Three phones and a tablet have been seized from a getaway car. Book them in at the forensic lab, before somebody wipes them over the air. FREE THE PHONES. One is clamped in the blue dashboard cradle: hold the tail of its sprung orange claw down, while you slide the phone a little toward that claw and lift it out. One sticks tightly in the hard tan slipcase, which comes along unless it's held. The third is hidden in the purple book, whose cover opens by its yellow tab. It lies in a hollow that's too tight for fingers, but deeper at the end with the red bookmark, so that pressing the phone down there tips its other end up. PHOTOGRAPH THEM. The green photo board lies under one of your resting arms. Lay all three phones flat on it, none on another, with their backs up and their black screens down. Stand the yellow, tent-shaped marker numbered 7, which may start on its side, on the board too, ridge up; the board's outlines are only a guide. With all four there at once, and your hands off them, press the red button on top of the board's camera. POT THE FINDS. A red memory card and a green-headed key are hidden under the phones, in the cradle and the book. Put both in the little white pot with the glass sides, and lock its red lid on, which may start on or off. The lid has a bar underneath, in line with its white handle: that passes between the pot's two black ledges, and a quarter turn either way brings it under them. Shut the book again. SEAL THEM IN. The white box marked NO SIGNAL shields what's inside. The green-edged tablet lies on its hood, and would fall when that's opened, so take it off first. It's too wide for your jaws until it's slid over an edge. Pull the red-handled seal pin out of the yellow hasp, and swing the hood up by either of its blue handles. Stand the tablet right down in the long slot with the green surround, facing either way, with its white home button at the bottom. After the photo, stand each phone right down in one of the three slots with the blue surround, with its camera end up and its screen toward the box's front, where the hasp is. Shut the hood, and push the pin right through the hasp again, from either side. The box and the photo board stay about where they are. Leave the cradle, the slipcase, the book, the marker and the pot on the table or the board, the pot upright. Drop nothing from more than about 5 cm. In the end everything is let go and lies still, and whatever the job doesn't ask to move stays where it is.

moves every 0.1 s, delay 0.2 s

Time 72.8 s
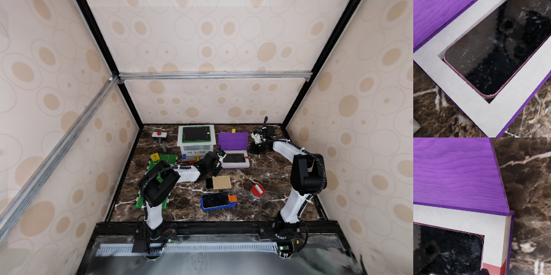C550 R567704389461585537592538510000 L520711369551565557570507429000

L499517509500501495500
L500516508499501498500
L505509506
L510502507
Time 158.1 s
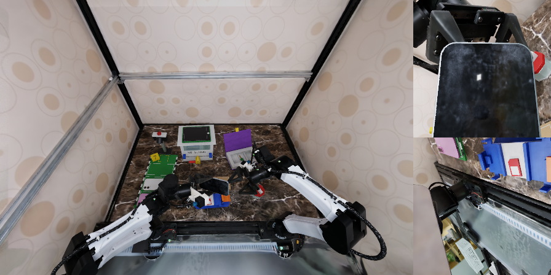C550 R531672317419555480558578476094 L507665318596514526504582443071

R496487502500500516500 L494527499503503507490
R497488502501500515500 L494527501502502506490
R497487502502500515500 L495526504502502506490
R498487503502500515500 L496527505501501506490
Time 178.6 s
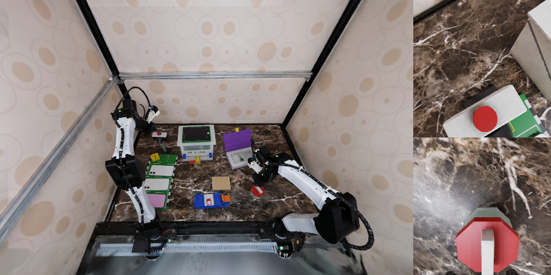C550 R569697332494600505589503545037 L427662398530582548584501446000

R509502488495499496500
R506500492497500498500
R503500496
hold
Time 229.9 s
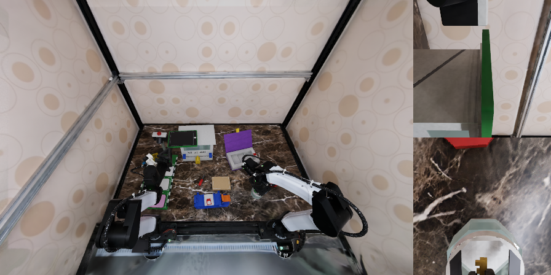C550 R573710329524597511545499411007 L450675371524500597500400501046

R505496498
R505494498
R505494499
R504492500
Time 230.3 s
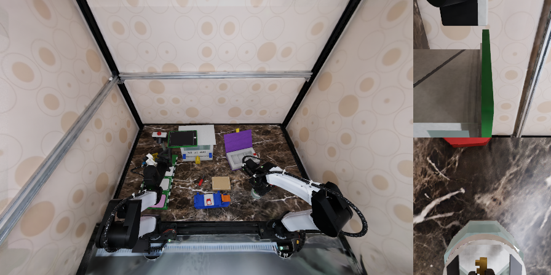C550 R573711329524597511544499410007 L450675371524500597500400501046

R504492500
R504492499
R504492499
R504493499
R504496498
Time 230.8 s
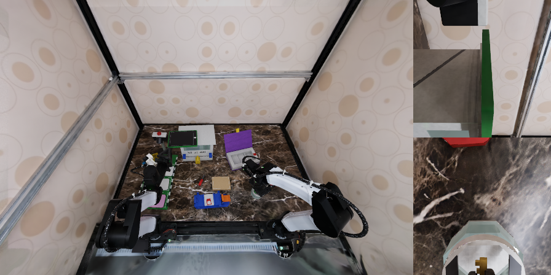C550 R573711329523597512544500410007 L450675371524500597500400501046

R503499498
R502500498
hold
hold
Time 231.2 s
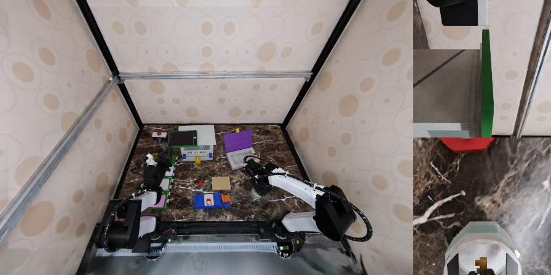C550 R574710329524596514544502410007 L450675371524500597500400501046

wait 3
R499501501499499501500
R498501501499498502500
R497503502498497503500
R496505503497495504500
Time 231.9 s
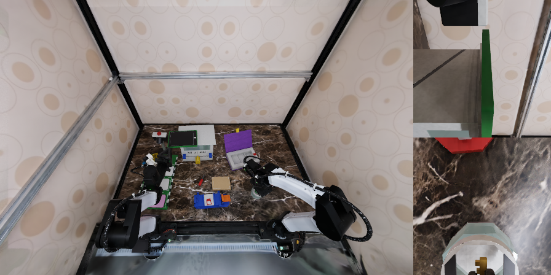C550 R574710329524596513545501410007 L450675371524500597500400501046

R497506503497496505500
R497507502496496505500
R497507501497497504500
R496505501497498503500
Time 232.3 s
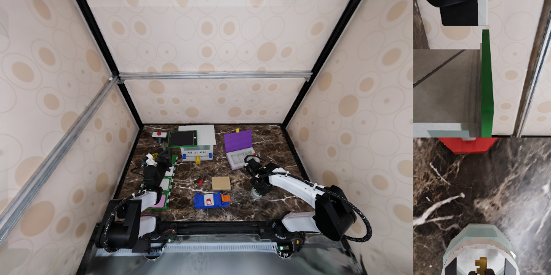C550 R574710329523597512547500412007 L450675371524500597500400501046

R496504501498499503500
R496504501498500503500
R495503501499500503514
R495503501499500503510
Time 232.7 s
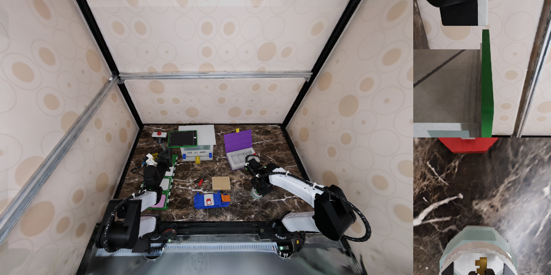C550 R575711329522597511548499413007 L450675371524500597500400501046

R496502501499499502506
R497502501
hold
hold
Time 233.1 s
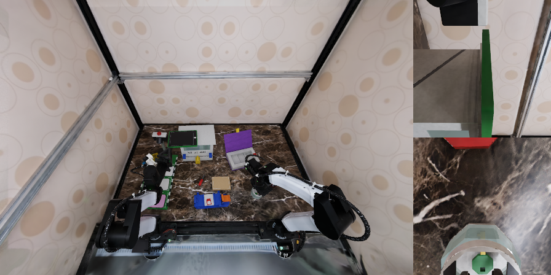C550 R574712329520597510549499413017 L450675371524500597500400501046

hold
R501499500
hold
R502498498499500500500
R503498496498500499500
R503492494497499499500
R502486493496498498500
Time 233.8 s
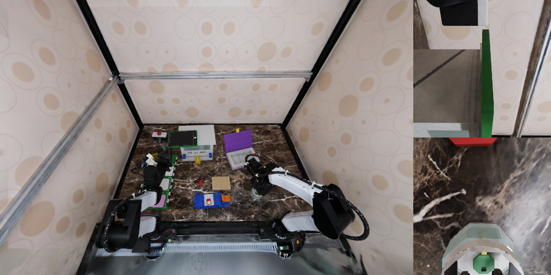C550 R574712329520598510549499413017 L450675371524500597500400501046

R496480497497492499500
R490475503498487501500
R484479505498481501500
R480484506498477502500
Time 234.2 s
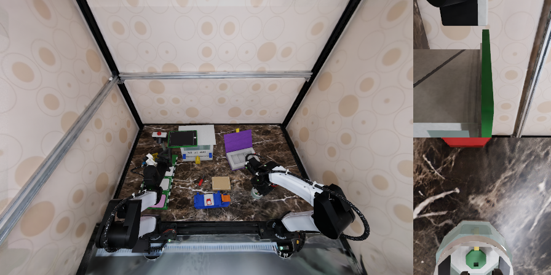C550 R574709329521598507551496414017 L450675371524500597500400501046

R477490504496474501500
R477493504495473500500
R477493503495472500526
R477492503496472500526
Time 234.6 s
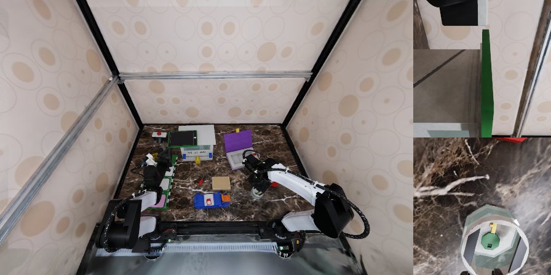C550 R569705331517598510568495427017 L450675371524500597500400501046

R476492503496472501514
R475493503496472500500
R475494502496472500500
R475493501496472500500
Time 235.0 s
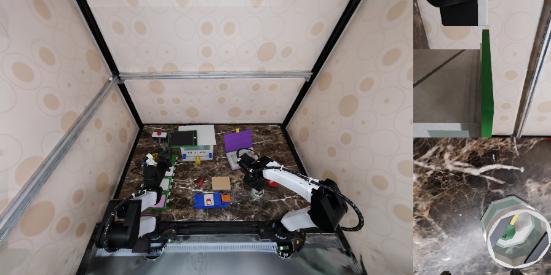C550 R562704332515598510585492448042 L450675371524500597500400501046

R475493500496472501500
R475493500496472501500
R474494499496472501500
R474494499496472500500
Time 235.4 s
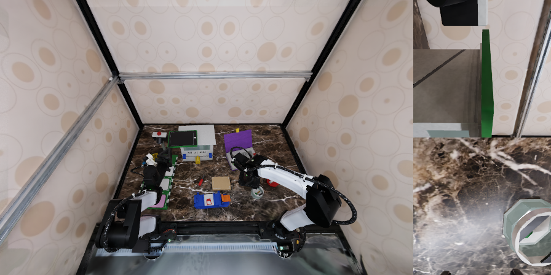C550 R555703332513599509596490472042 L450675371524500597500400501046

R473494498496472501500
R474494497496472501500
R474495496496472501500
R474495496496472501500
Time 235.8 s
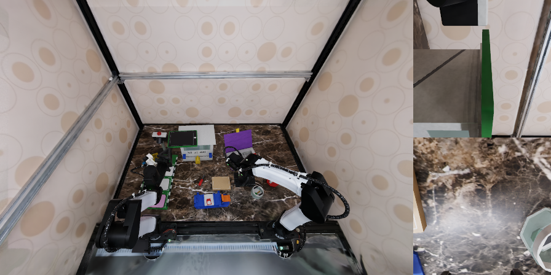C550 R549703333511599508599489499042 L450675371524500597500400501046

R473495495497472501500
R473495495497472501500
R472495493497471501500
R472496493496471501500
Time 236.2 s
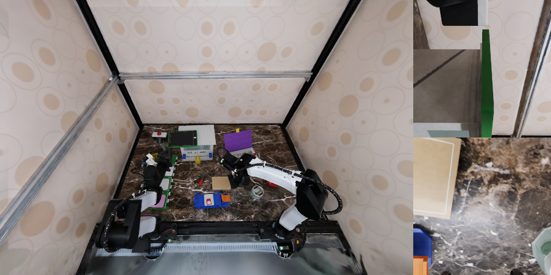C550 R542702332508599508596490526042 L450675371524500597500400501046

R473496492496472501500
R473496492497472501500
R473496490497472501500
R473496490497471501500
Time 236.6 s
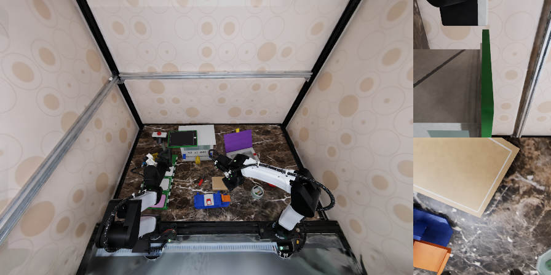C550 R534702330507600506586491551042 L450675371524500597500400501046

R473496489497472501500
R473497489496472501500
R473497487496472502500
R473497487496472502500
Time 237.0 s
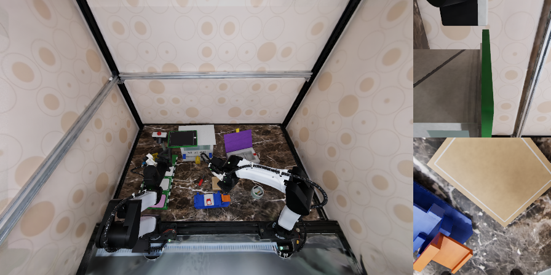C550 R527702328505600505569492572042 L450675371524500597500400501046

R474497485497471502500
R473497485497471502500
R474498484497471502500
R474498484497472502500
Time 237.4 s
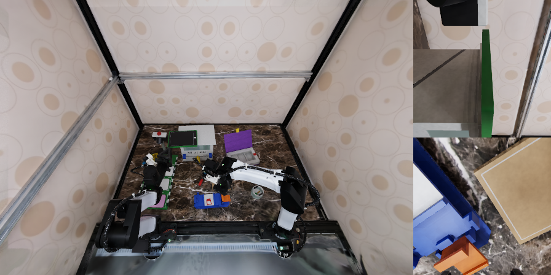C550 R520702325504600504547495588042 L450675371524500597500400501046

R475498483497472502500
R474498482497472502500
R475498482497473501500
R478499483497475501500
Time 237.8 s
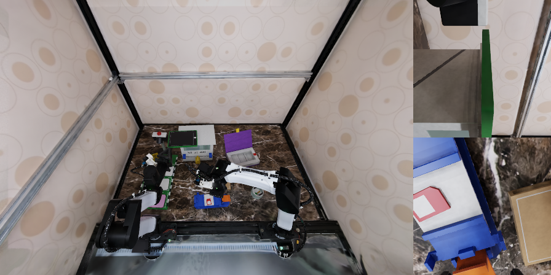C550 R514703322502600503522497597042 L450675371524500597500400501046

R482499485497479501500
R486498486497483501500
R487497488497486501500
R487497488498488501500
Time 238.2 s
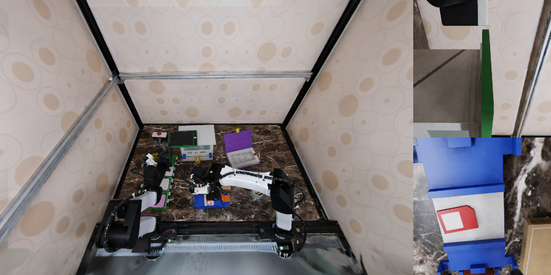C550 R508703318502600502500498600042 L450675371524500597500400501046

R488498488498489501500
R490498489498491501500
R491498489498492501500
R490498490498493501500
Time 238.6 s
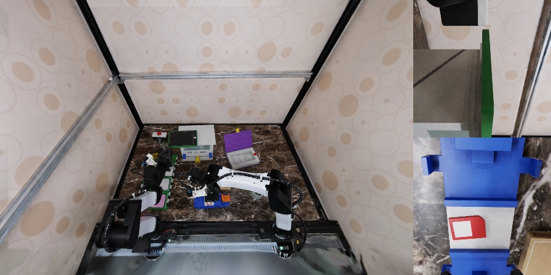C550 R506703317501600501489499599042 L450675371524500597500400501046

R491498491498495501500
R492498492498497501500
R494497493498498501500
R495497493
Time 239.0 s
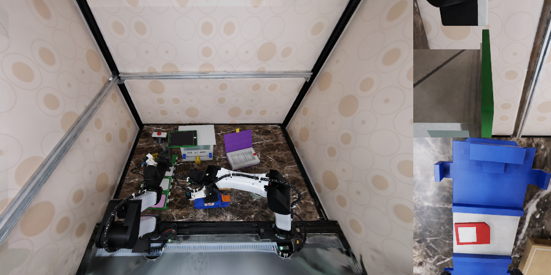C550 R504704316501600501484499599042 L450675371524500597500400501046

R495497493
R495497493
R495498494
R497499496
R499500498
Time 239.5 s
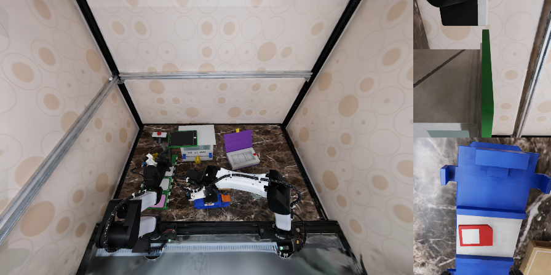C550 R503703315500600500483500599042 L450675371524500597500400501046

hold
hold
hold
R498502501500500501500
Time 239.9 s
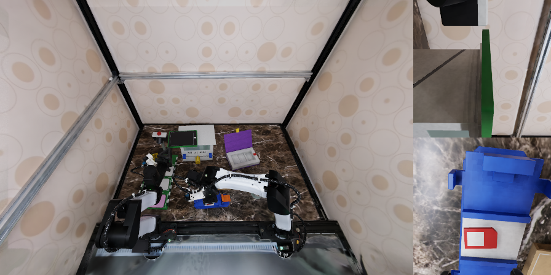C550 R503703314500600499483501598042 L450675371524500597500400501046

R496504502500500502500
R495511502499500503500
R496519503499500503500
R499524503498500501500
R503526503
R503522503
R504517503
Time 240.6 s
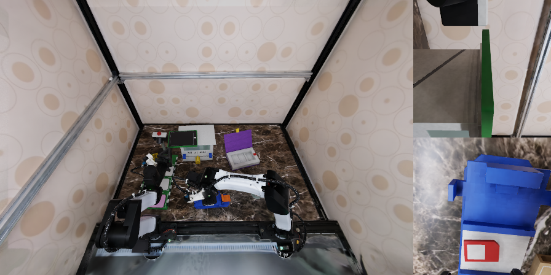C550 R502707313499600498481502598042 L450675371524500597500400501046

R504515504
R504514504499502499500
R505513504
R506514503
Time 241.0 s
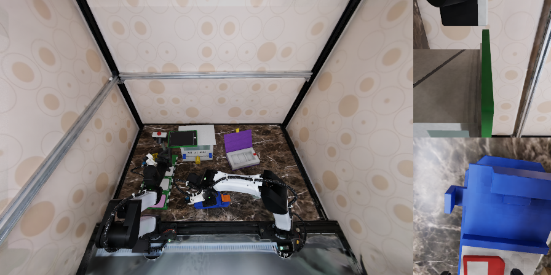C550 R502711313499600497481503598042 L450675371524500597500400501046

R507511503
R507510502499501498500
R506507503
R506506503
